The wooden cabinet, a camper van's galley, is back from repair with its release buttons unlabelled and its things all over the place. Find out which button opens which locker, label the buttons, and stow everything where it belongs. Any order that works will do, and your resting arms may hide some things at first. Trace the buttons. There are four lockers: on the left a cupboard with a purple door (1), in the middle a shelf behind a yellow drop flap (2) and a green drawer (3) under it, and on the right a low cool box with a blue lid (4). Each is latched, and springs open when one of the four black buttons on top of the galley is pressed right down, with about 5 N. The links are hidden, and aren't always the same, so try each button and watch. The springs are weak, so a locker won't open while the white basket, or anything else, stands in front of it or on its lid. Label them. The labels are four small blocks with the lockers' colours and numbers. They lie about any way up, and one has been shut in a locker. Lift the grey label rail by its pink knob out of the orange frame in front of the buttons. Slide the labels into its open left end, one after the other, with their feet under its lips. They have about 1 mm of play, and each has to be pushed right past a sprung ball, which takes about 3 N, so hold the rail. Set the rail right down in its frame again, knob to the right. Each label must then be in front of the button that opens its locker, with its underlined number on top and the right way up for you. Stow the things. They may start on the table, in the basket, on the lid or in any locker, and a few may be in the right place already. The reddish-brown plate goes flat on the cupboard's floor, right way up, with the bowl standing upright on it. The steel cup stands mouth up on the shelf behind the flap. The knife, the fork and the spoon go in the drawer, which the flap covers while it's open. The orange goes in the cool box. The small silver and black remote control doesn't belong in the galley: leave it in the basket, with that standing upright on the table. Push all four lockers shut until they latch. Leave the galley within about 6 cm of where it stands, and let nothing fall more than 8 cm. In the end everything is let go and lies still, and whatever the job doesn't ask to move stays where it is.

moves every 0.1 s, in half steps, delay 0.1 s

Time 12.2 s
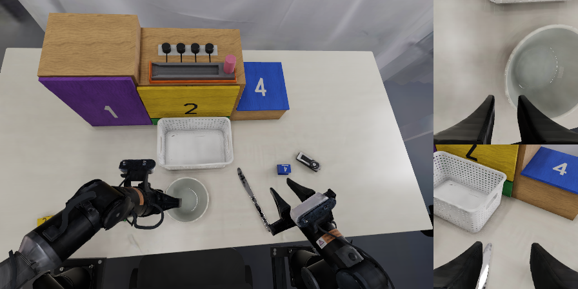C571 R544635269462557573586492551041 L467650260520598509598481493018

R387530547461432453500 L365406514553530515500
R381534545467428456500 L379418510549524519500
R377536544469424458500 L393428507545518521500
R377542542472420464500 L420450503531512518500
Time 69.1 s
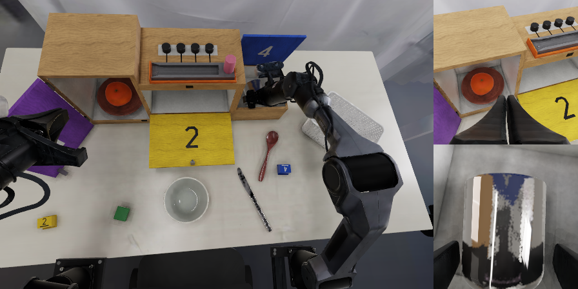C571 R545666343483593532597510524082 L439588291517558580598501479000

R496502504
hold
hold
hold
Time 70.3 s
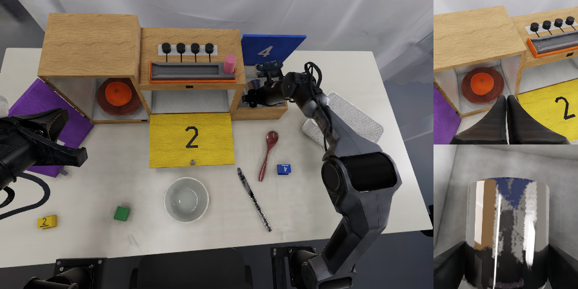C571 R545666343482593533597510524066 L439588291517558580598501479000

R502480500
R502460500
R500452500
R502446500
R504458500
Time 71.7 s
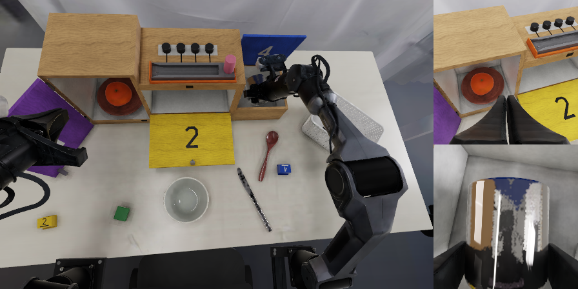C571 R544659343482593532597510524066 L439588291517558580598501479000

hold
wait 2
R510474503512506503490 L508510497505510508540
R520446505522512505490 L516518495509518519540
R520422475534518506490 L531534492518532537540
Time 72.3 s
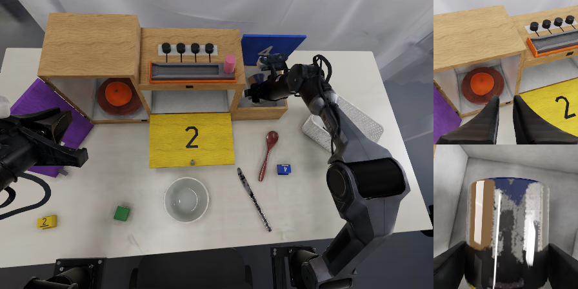C571 R545656343482592535597510523066 L440589291517558579597503477020

R513412445540522507490 L543540487527542548540
R486440401538518506490 L547544485535548556540
R466470374536510504490 L549546485538552561533
R439498362532494506490 L549546485540552561517
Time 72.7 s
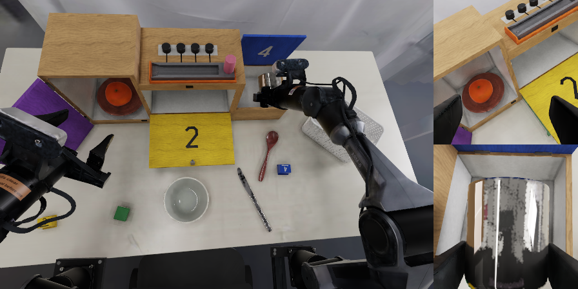C571 R547643332485582555599509513066 L447598289522554581585531456082

R426510363530484506490 L549544483542554561505
R404510376532466508490 L549544481542554559500
R385508385531454510490 L551544481543554557500
R369506392529440514490 L551544481545554557500
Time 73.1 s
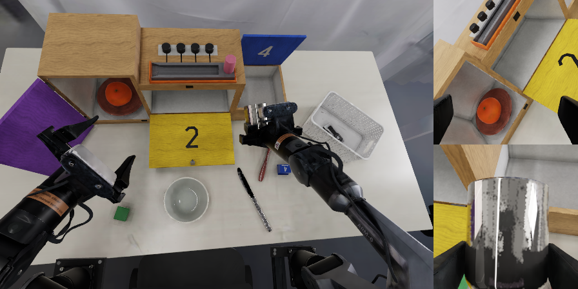C571 R535644309476572565596509525066 L455607287531547583552565444092

R362504393527434520490 L551544479545554555500
R357502389520426525490 L552548477545556555500
R355502385514422529490 L554554477545556555500
R366504393504428528490 L554556475543558553500
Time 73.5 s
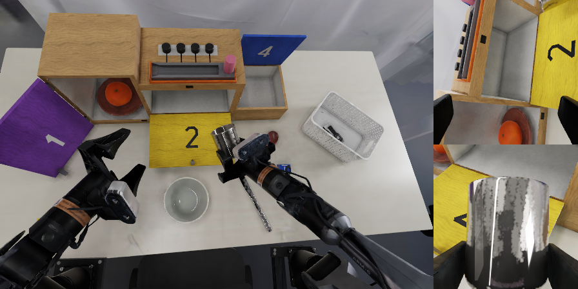C571 R514645293447559560580512559066 L464614283543539581510587452092

R380512406496436526490 L554556473543560551500
R410520430493452518490 L552556471543562549500
R433520448493464514490 L550558471543562549500
R460512471496478508490 L546558473541562547500
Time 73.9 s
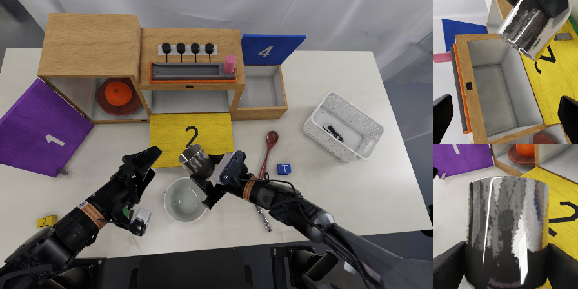C571 R496646280424551539555520581066 L473624279559536572470593477092

R477506485498488506490 L544556473541560543500
R489504491498494504490 L537552478536556536500
R491504491 L533546482532550530500
R492504494 L525536490523536521500
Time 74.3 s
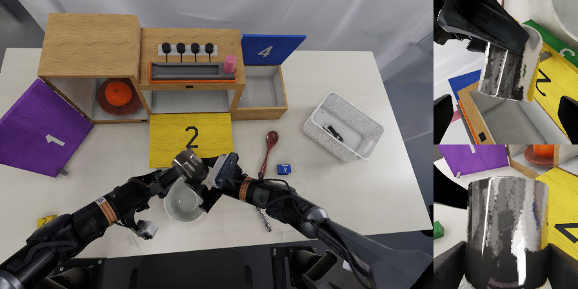C571 R493647278420550534549521584066 L481633275573539557447584511092

R492504494 L518524495517526515500
R494504494 L508510501510514507500
R496502496 L502500502506506500500
hold
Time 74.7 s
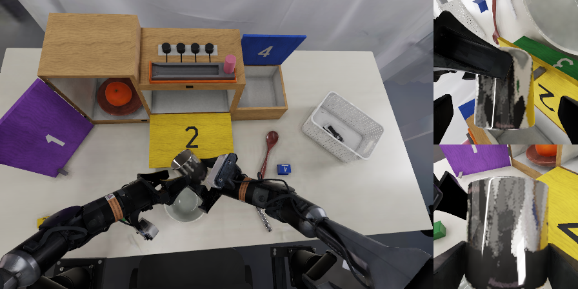C571 R493647277420549533548522585066 L484638273577541549442578526092

L498496502
L498498504
L496500504
hold
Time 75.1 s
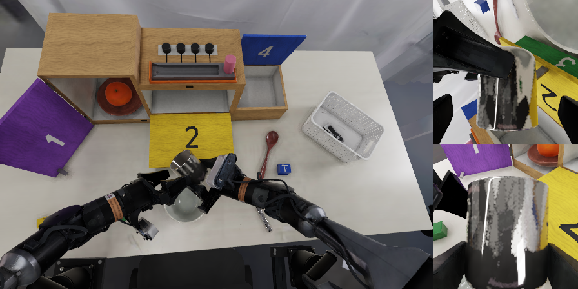C571 R492647277419549533548522585066 L484637273578540549443578527092

hold
hold
hold
hold
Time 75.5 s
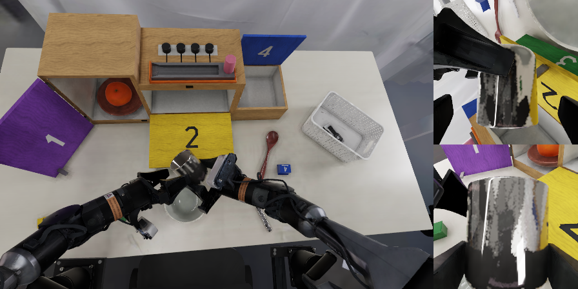C571 R492647277419549533548522585066 L484637274578539549443578527092

L508506504
L517512509500496498500
L525514516502494498500
L531512518504494498500
L533510522
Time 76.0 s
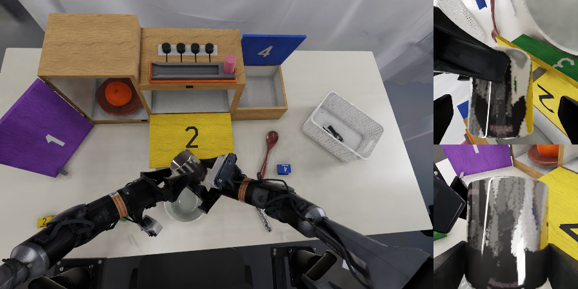C571 R492647277419549533548522585066 L486640275576540551443578525092

L537506522
L537504520
L535504518
L525500512
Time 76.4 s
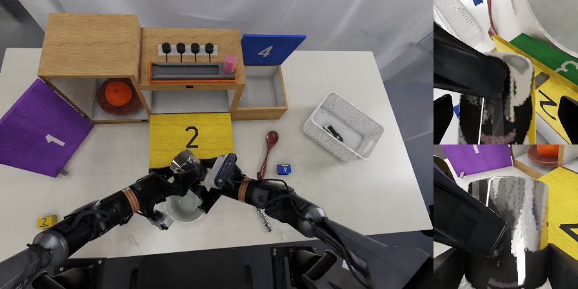C571 R492647277419549533548522585066 L490643279575540553442578524092

L516494505
L510492501
L510492499
L510492499
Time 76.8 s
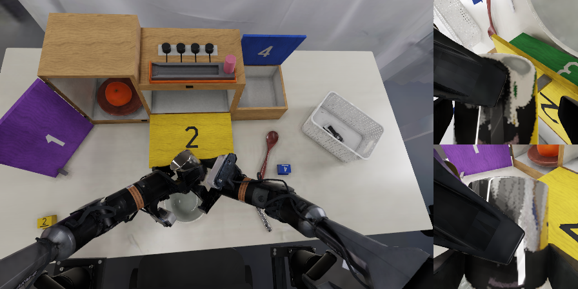C571 R492647277419549533548522585066 L492644280575540553442578524092

L510492499
L508494499
L504496498
hold
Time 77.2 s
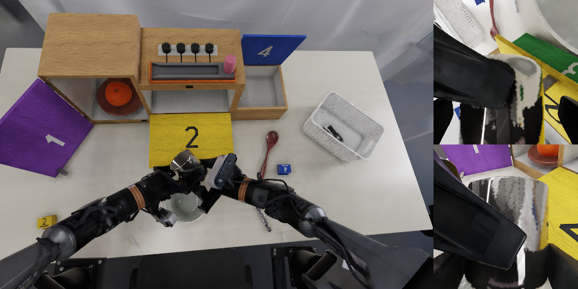C571 R492647277419549533548522585066 L493643280576539552443578525092

hold
hold
L500498500500500498460
L500498500500500498460
L500500500500500500460
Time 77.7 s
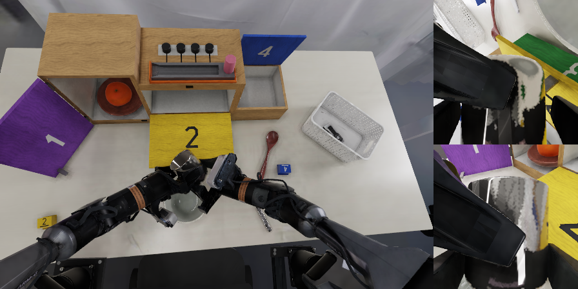C571 R492647277419549533548522585066 L493643280576538552443578526072

L498502502500500500460
L498502502500500500460
L498502500500500500460
hold
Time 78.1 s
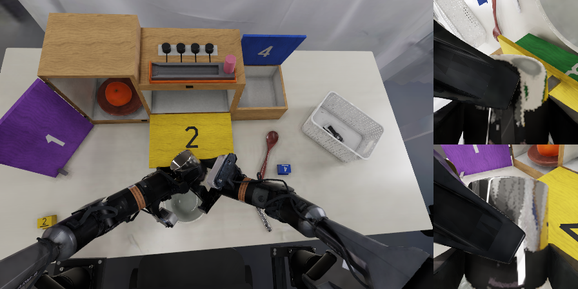C571 R492647277419549533548522585066 L493642280576538552443578526066

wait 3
R500500500500500500516
R498500500500500500516
R498498500500500500514
hold
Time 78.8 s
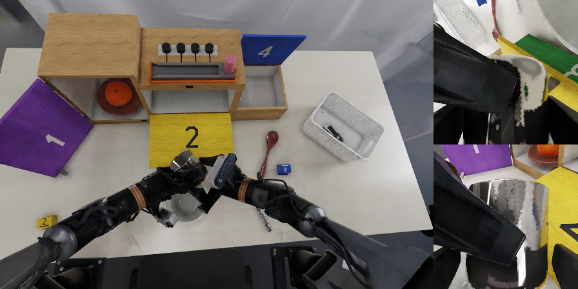C571 R492647277419549533548523585081 L493643280576538552443578526066

hold
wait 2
R520490493 L504478502500498504490
R539478486 L508460506499496508490
R560470478 L510448531503492520490
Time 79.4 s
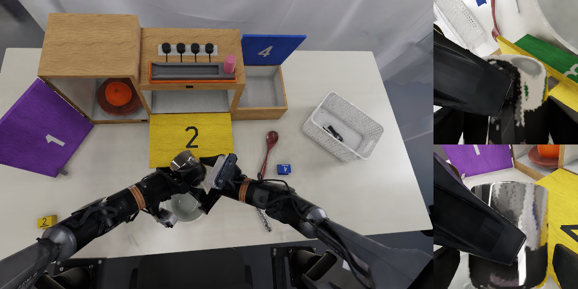C571 R493645277419548533548523585081 L493642280576539552442578526066

R568470472 L515442549504490528490
R563478484502512492500 L513464587509484549490
R556486496509522489500 L507484617512478565490
R572490529513542479500 L500514634517472577490
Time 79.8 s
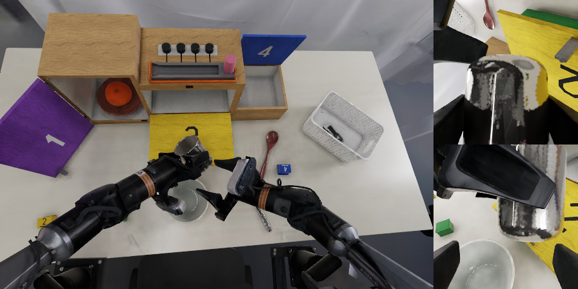C571 R503639274420548536551521584081 L496634290565549558428565526066

R595490558516560471500 L493538636519468581490
R617482580508570464500 L489542640527464578490
R633480585496574462500 L489534646536460572490
R623474576490564469500 L489516646541460555490
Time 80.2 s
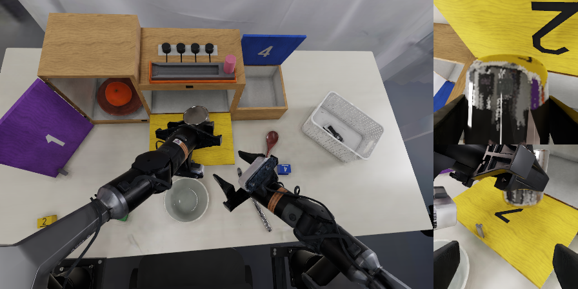C571 R517636282443555562576505565081 L498641312531563571405526518066

R597476554483544479500 L488498595530472532490
R599474548475538482500 L486486593533472522490
R593474544471532486500 L486484589529476514490
R593472544471530490500 L486486595529476512490
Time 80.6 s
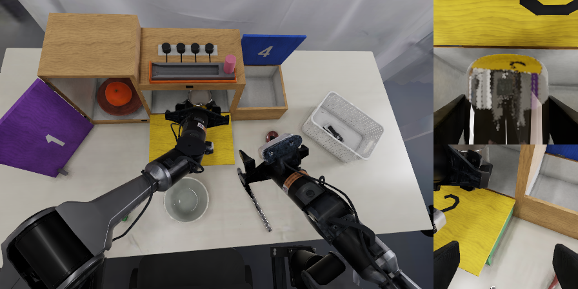C571 R534631293470566569592499540081 L498646330510555583400506508066

R572486531474520492500 L484494569520482507490
R553494521480512495500 L481498549514484505490
R529502510488504497500 L480500529510488505490
R514504505492502498500 L483502517508490502490
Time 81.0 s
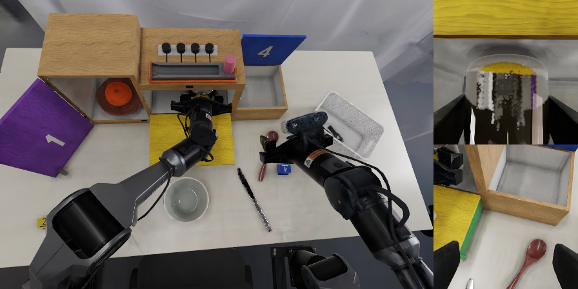C571 R546627298481574564596500529081 L499649340503549587400503502066

R506504502 L483500511508492504490
R504504502 L481498509506492504490
R504504502 L482498507504492504490
R504504500 L482498507504492504490
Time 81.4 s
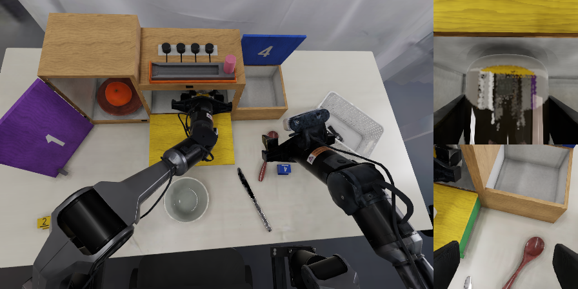C571 R546627298481576562596500529081 L499649341503547588400503502066

R504502500 L482498507504492504490
L482498507504492504490
L484498505502492504490
L488498503502494502490
